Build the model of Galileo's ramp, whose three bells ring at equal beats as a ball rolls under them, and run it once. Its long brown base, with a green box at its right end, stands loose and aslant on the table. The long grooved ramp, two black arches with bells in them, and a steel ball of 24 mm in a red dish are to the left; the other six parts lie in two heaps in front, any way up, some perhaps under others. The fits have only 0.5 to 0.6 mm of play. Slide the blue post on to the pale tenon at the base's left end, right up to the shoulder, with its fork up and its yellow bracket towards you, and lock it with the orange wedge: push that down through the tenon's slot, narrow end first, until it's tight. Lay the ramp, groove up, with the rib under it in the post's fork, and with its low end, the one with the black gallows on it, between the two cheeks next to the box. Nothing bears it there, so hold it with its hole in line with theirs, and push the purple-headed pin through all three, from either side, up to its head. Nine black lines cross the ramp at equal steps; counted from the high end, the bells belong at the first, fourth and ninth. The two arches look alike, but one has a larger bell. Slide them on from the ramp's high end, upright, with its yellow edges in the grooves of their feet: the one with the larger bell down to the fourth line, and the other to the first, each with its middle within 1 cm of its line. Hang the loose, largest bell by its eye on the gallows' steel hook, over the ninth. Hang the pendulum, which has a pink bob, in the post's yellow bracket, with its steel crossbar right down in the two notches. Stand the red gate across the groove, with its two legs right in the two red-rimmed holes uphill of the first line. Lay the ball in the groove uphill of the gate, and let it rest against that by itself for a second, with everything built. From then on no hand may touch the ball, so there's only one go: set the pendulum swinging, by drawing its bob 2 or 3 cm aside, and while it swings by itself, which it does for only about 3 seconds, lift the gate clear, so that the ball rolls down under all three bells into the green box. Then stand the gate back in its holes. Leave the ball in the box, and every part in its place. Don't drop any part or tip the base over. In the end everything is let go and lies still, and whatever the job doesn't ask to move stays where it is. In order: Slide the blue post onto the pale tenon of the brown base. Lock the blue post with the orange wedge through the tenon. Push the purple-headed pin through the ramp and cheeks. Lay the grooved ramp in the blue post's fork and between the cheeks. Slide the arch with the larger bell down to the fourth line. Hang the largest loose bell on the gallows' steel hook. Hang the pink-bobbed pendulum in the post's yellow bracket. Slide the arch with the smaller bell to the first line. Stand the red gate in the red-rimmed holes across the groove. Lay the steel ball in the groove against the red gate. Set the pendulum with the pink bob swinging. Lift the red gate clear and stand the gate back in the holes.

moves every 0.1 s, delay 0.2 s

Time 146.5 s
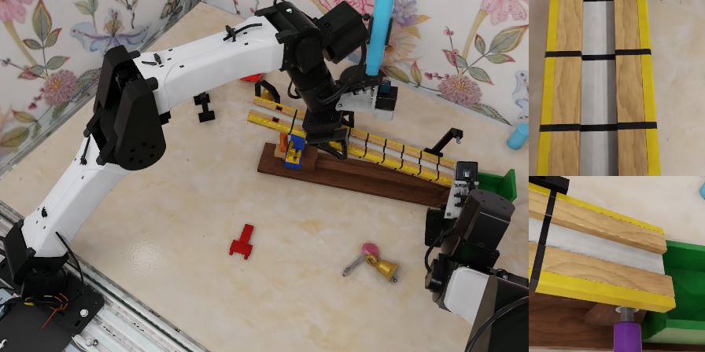C556 R583666347534552578594475476013 L535651370547587485473498404073

R500498505 L500497501
R502499505 L500497501
R504500505502499500490 L500497501
R503500507 L500498501
R502500508 L501497501
R502499509 L500498501
R502499509 L500497500
R501499508 L500498500
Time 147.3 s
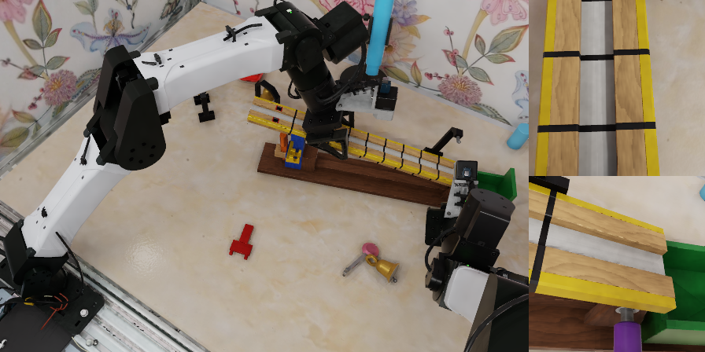C556 R584666347534552578594475476013 L535651371547587485473498404073

R501499505 L500498500
R500499502 L500498500
hold
hold
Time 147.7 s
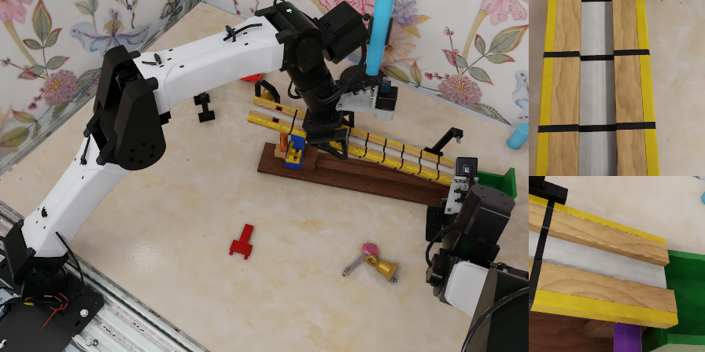C556 R584666349534552579594475476013 L535651371547587485473498404073

hold
R500499502
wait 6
R500499501502500500524
R500499501502500500524
R500499501501500500519
hold
R500500497
R500501497
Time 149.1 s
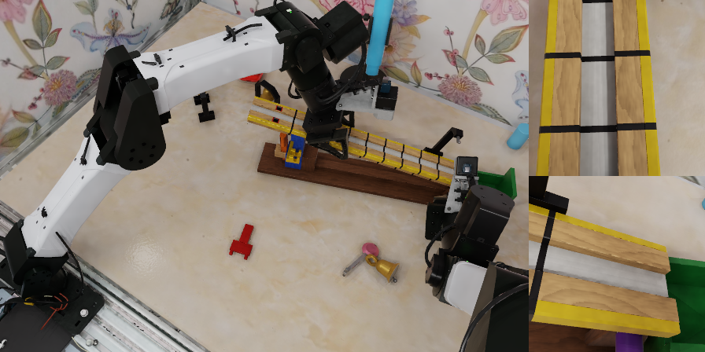C556 R584666350533550580594476476036 L535651371547587485473498404073

R500501497
R500501497
R500501497
R500501497
R500501497
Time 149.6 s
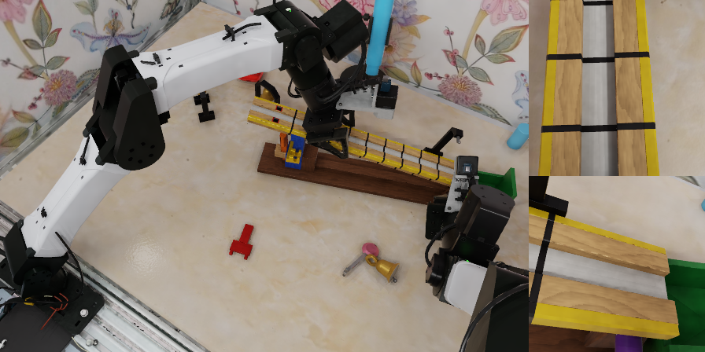C556 R584666350533550580594476476036 L535650371548587486473499404073

R500500498
R500499498
R500498499
R500498499
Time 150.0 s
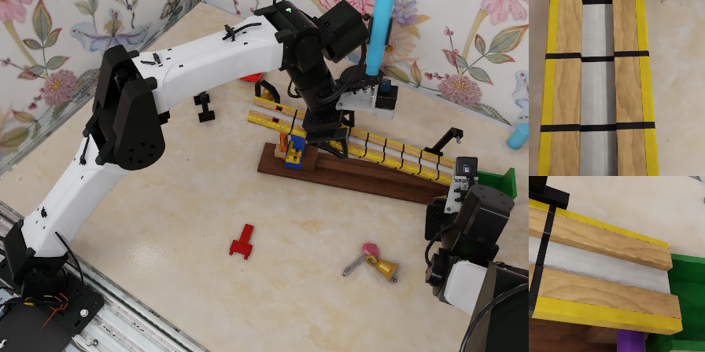C556 R584667350533551579594476476036 L535651371547587486473499404073

R500498499
R500498499
hold
hold
hold
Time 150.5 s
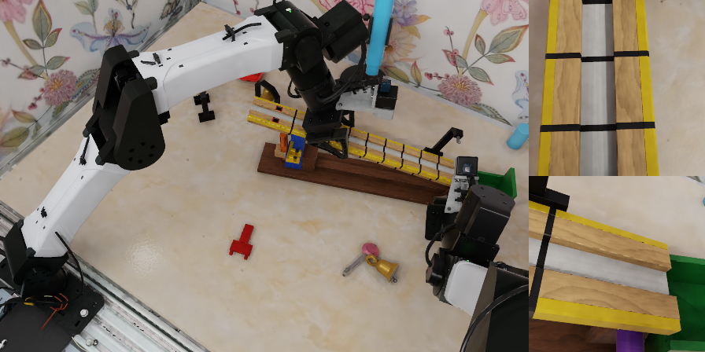C556 R584666350533551580594476476036 L535651371547587486473499404073

hold
hold
hold
hold
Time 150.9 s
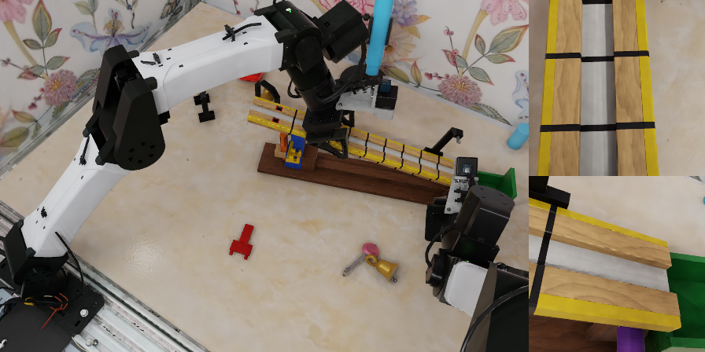C556 R584666349533551580594476476036 L535651371547587486473499404073

R498496495499500501500 L493494498499500503500
R495492489497500501500 L486488495497500505500
R493488482493500502500 L490475501500499502500
R492487478490500502500 L496467509503497498500
R488486477485496498510 L490465520503490498505
R483488476480493495510 L481471527501484500505
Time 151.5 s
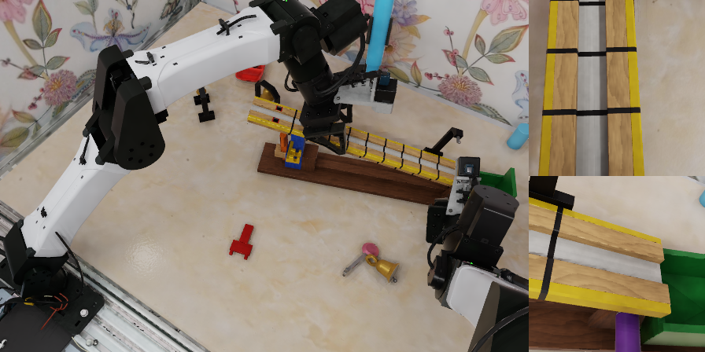C556 R582660346533553578594476477036 L534642371549586487474500403073

R480490478477491493505 L473479532499478502500
R480489481477490492500 L470476534500475501500
R486493485481492493500 L477476526501479499500
R487496483480492492500 L480476527502479497510
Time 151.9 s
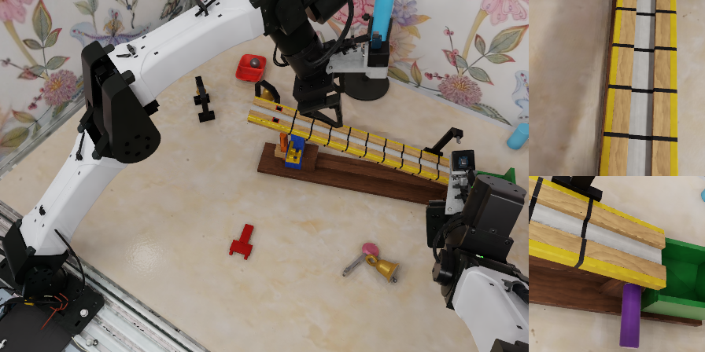C556 R577654340530563572594467489045 L527634379551586495490500400077

R485497481478491491500 L481481530502477497510
R488496486482493493500 L485491526502481498505
R487493486482492492500 L482493531502478498500
R487493483480491491500 L480494534502476497500
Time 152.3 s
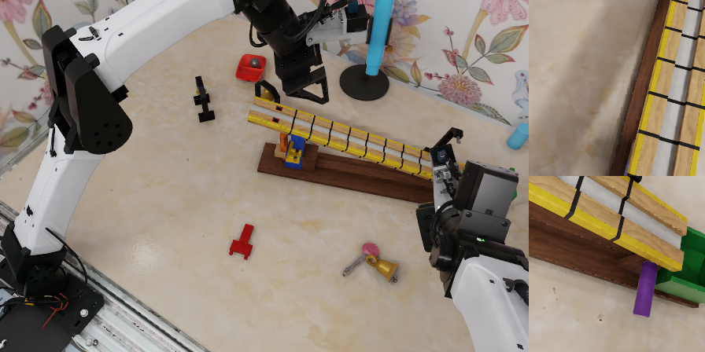C556 R572652337530571564592460502045 L521627385553584505507501400087

R483494481477490490507 L477496538503473497500
R481495479476489489507 L474497543503471496500
R481498478476489489500 L475501544504470495500
R483502476475489489500 L476506545504470495500
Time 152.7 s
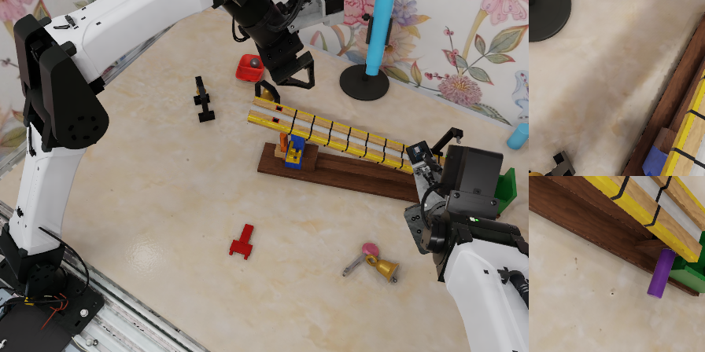C556 R566649333531579553586453520051 L512627395551584517532500405087

R490503480481492492500 L485504533504478496500
R491505482481493492500 L486508531504479496500
R490508482480493492500 L483513529503479497500
R490507486483494493500 L484512525502482497500
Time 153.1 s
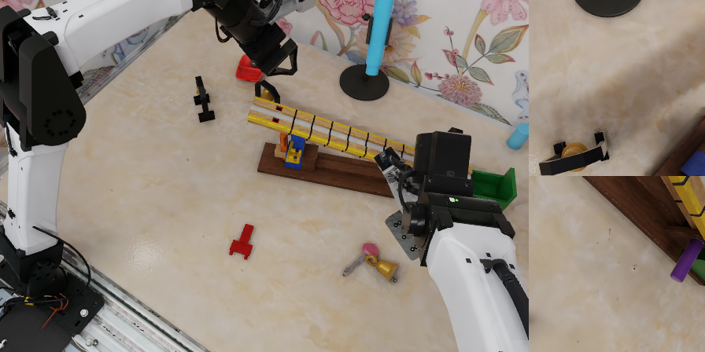C556 R561648329533584543579451536052 L505631403548583528551500414087

R488513485481493492500 L484511525502483498500
R487519482477492491500 L485511522502485499500
R483523481475491490500 L490507515502489499500
R482523482474490489500 L495502511503492499500
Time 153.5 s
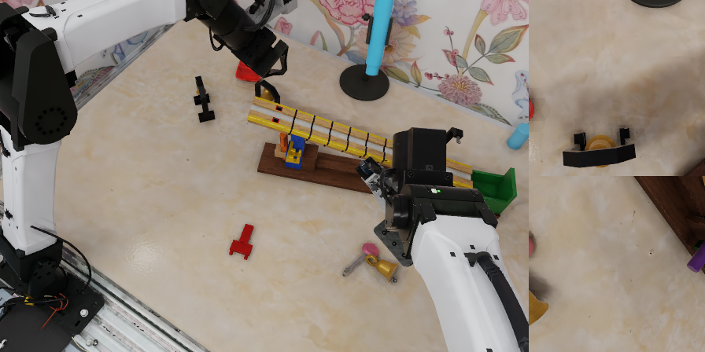C556 R556649325536587533572451550052 L499637409543583534565498424087

R490518484480494492500 L499496509503495499500
R494516485483495493500 L500494508504496499500
R496515487485496493500 L499494507503497499500
R495516488485496493500 L499494507503497499500
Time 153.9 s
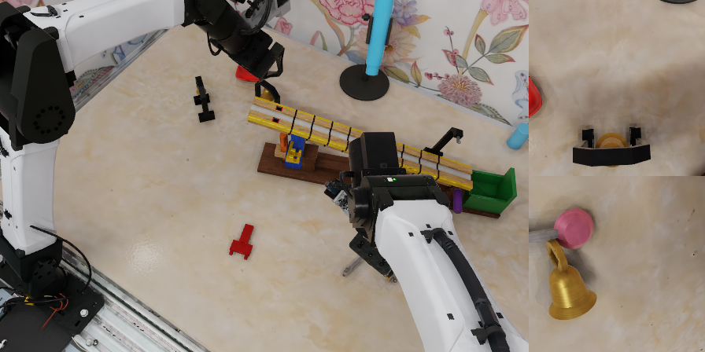C556 R550655322540589521563456564052 L498639410542584535568497426087

R493517490485495494500 L499495506503497500500
R496513492488497496500 L499497504
R498510493490498496500 L500498503
R498509494491498497500
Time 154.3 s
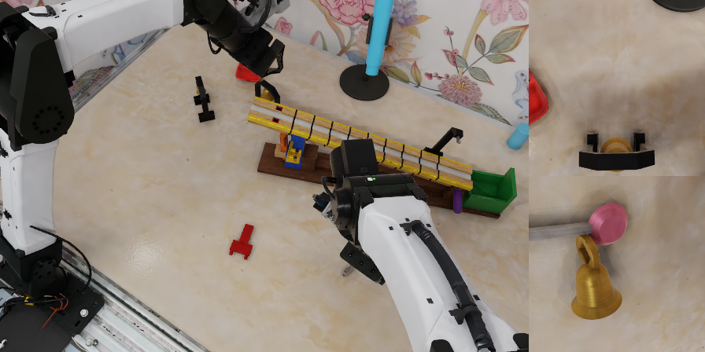C556 R547658319543589515558460571052 L498638411541583539570499428087

R497510494490497497500
R496512494490497497500
R497512494490497496500
R498509494491498497500
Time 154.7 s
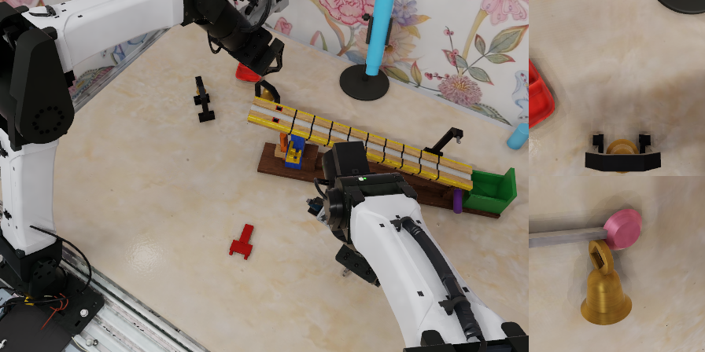C556 R546660319544589514556461573052 L497638411540582540570500429087

R501507494492499497500
R502505495493500497500
R502505495494500498500
R502505495494500498500
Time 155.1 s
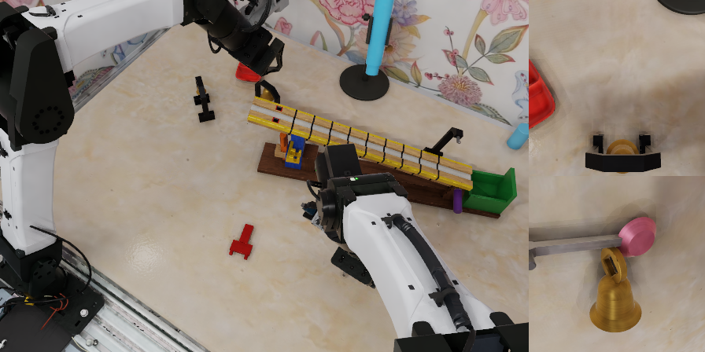C556 R545661319545589513554462575052 L498638412541582540570500429087

R502506495493500498500
R502505496494500498500
R501503496496500499500
R501500497
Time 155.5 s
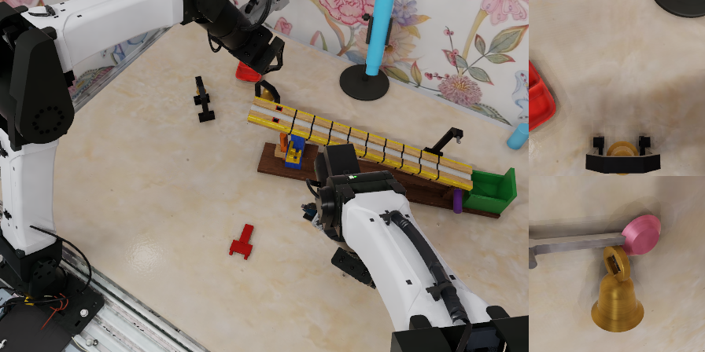C556 R545662319546589509554464576052 L498637412541582540570500429087

hold
hold
hold
hold
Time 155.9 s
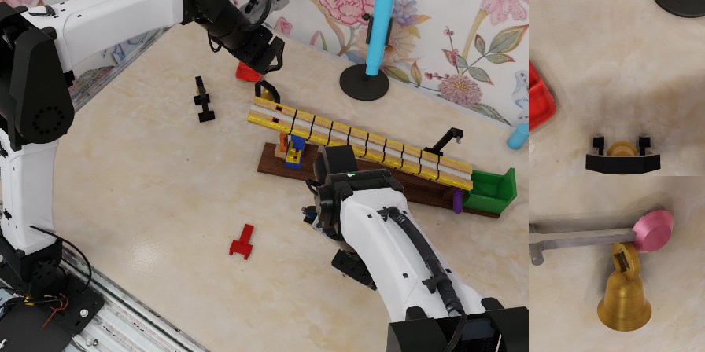C556 R545662318546588507554466577052 L498637412541582540570500429087

R501510508500500501500 L512502509505501495500
R502521515499501503500 L524503517510501489500
R505529515498501503500 L529511522512501487500
R507531513499501503500 L528522521511500488500
R509526507 L528527519510501489500
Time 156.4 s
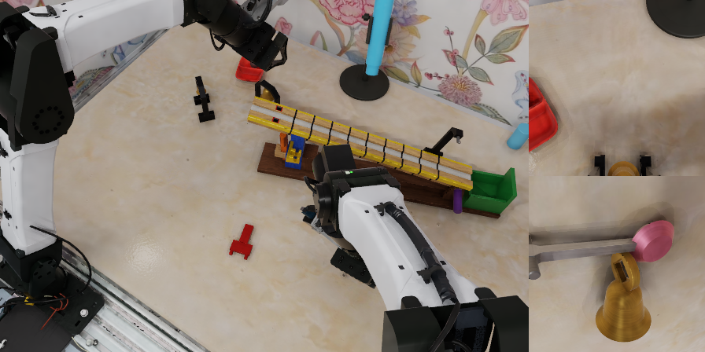C556 R545666320546589505554468578052 L501637416546576546570500429087

R509523503500501502500 L528532518509501489500
R507521498 L521541511507501492500
R506520496498501502500 L515546505504501494500
R504515495498501502500 L507542498503501496500
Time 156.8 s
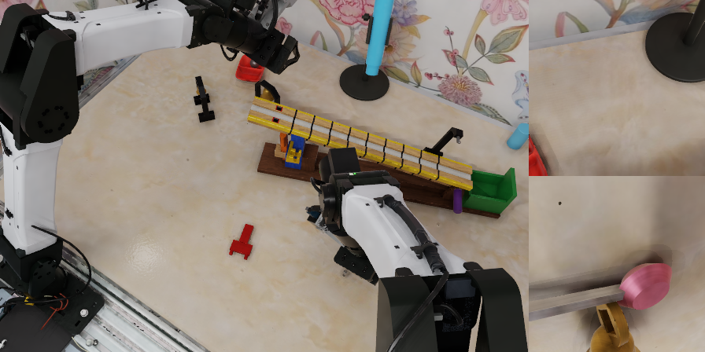C556 R548672322546589505554468577052 L507642421554566553570500429087

R503511496 L502536495502501497500
R502510496 L498531492
R501510496 L496527491
R501510495 L494523491
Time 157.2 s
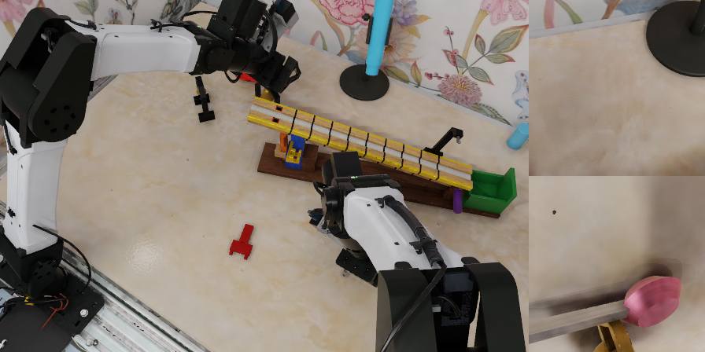C556 R549673322546589505554468578052 L507653420555564554570500429087

R501510495 L491520492501500499500
R501508496 L491516491
R500505498 L491512491
R500502499 L493506493501500498500
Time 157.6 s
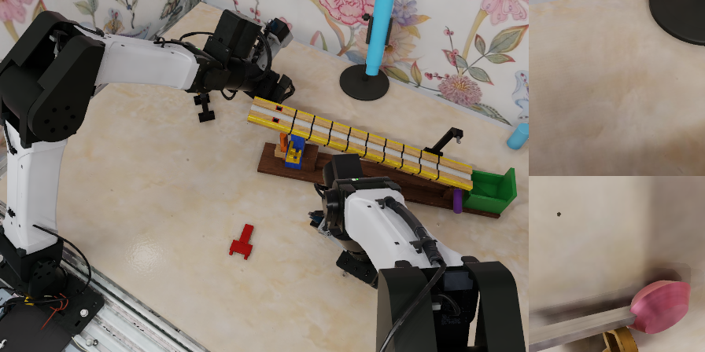C556 R549675321545589503555469578052 L504661417554565553570500429087

L495502494
L496500495
L495502493
L495503494
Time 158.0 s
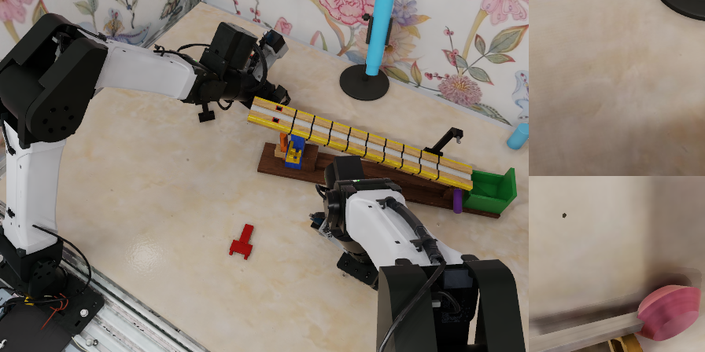C556 R549675321545589503555470578052 L503664415554565553570500429087

L496504494
L496504494500500499500
L495504494
L496503494
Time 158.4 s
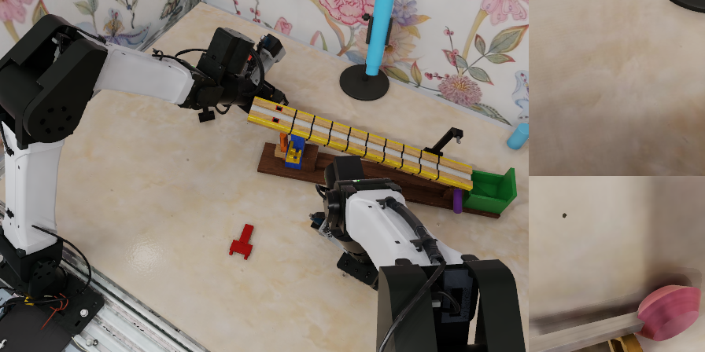C556 R549675321545589503555470578052 L502666414554565553570500429087

L497501495
L498499496
L497498497
L497499497
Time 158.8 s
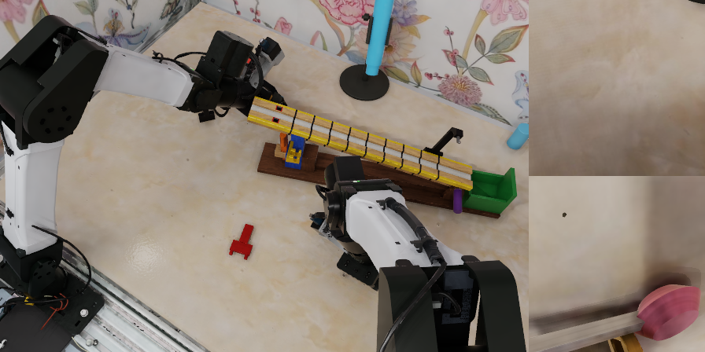C556 R549675321545589503555469578052 L501667413554565553570500429087

L498499496
L499499497
hold
hold
hold
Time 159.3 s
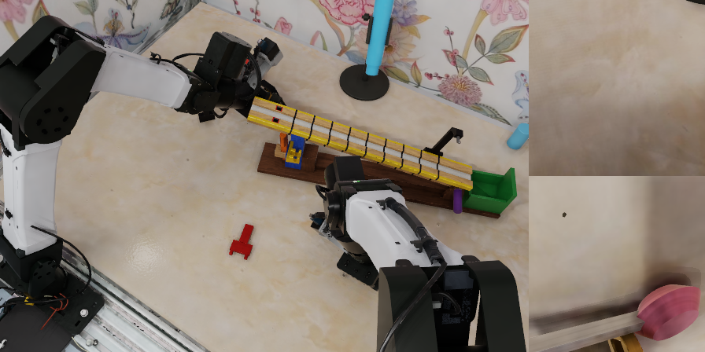C556 R549675321545589503555469578052 L501666413555564554570499429087

hold
hold
R500501500500500500460 L499501499499500501460
R500501500500500500460 L500501499499500501460
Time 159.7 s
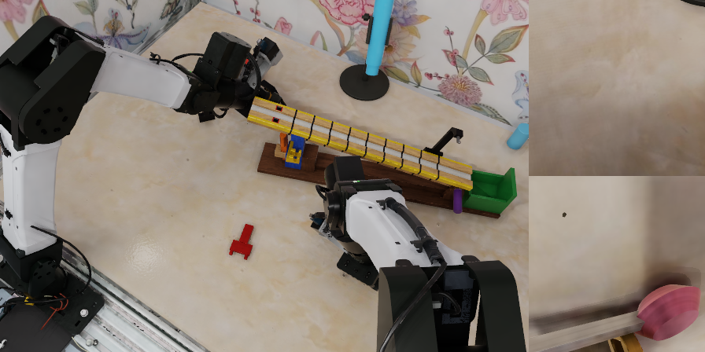C556 R549675321545589503555469578052 L501666413555564554570499429087

R500498502501500500467 L500501499499500501460
R500498503501500500474 L499501500500500501460
R500498503501500500474 L499501501500500501460
R500498503501500500474 L499501500500500501460
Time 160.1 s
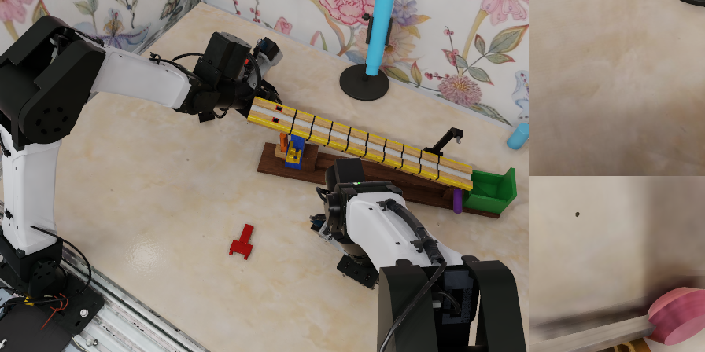C556 R549676320544590503556470578027 L501666413555564553570499429063

R500498503
R500498503
R500498503
R500498502
R500498502
R500498502
R500498502
R500498502
R500498502
R500498502
R500498502
R500498502
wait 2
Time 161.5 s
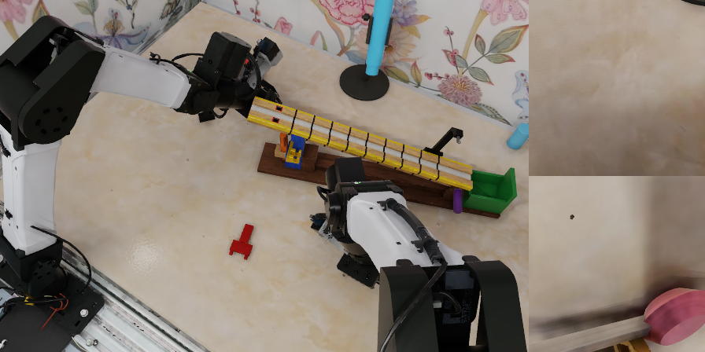C556 R549676321544590503556470577027 L501666413555564553570499429063

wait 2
R496489503501499504490 L504495502498500502490
R493479507503497508490 L508491503496501503490
R496474510507496514490 L513482509497501502490
R502472510511496519490 L518476514
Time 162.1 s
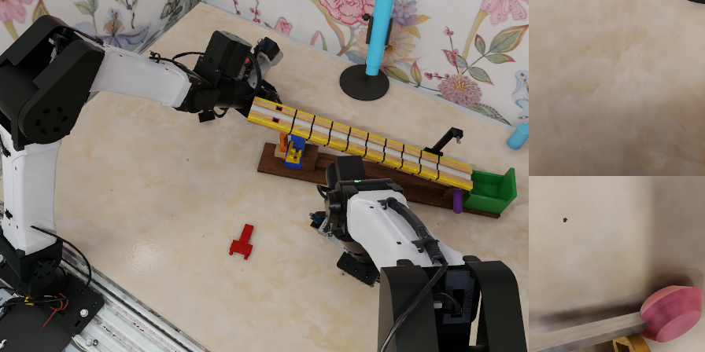C556 R548675322542591504556471578027 L500666412553568551570499429063

R506473510513496522490 L520474517500500500490
R505476512514495524490 L520477516
R502481513514493525490 L517477509498502501490
R499484514515492525490 L514474502497504501490
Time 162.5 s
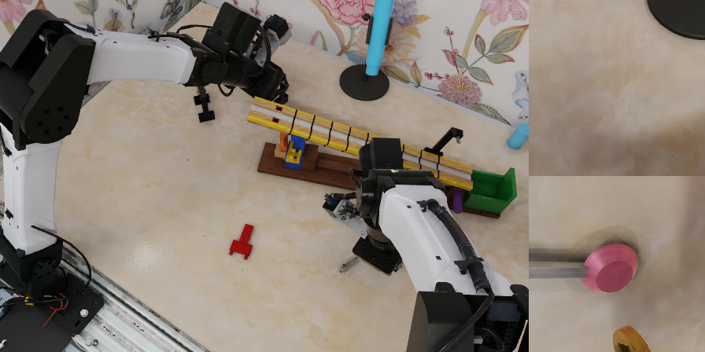C556 R552667325527595513560472575027 L505656417553568551570499429063

R497483514515492524490 L507470495497507501490
R495481515516492522490 L502466490496510501490
R493481514515492520490 L498468487496511500490
R494480514515493518490 L495460483498514499490
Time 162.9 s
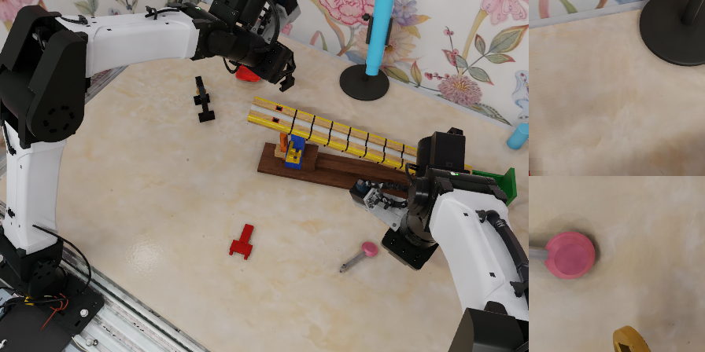C556 R556663328504597525565478573027 L507646417553571546567498426063

R495479514515494517490 L491450483500516498490
R496477515515494517490 L490441484502517496490
R495478514514495514490 L495448489504514495490
R496476516515495515490 L494452485504516496490
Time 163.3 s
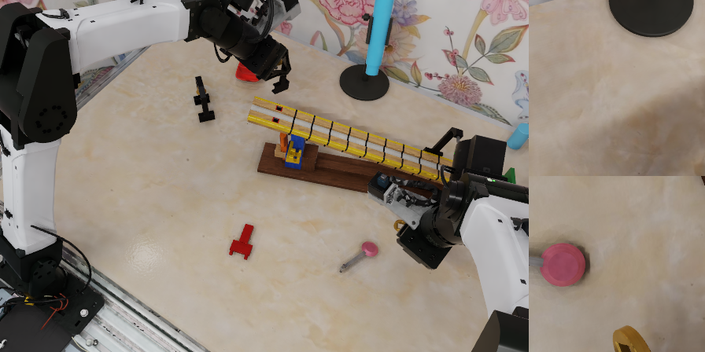C556 R557661329488593533566482573027 L503638411555576535557496418063

R497476516515495517490 L492457480502519497490
R499477516515495517490 L491461481501519497490
R501477517516495520490 L487459478502522497490
R500480517516494523490 L485459473503525497490
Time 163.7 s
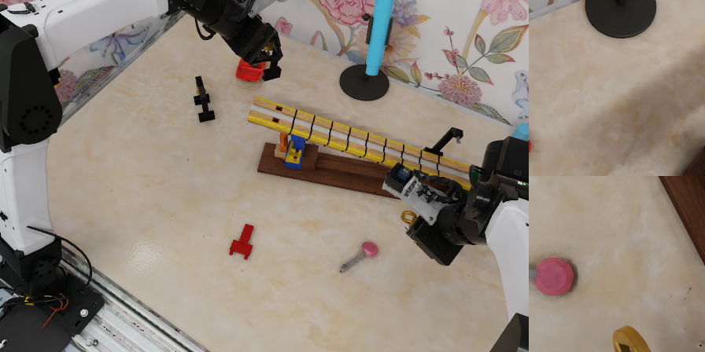C556 R560656332477587543568483571027 L500628407559576526545496411063

R501480517517493526490 L483464468503528497490
R501478517518493527490 L483471466503530497490
R500475517519493528490 L482483466502530498490
R499474516519493528490 L483492467503531498490
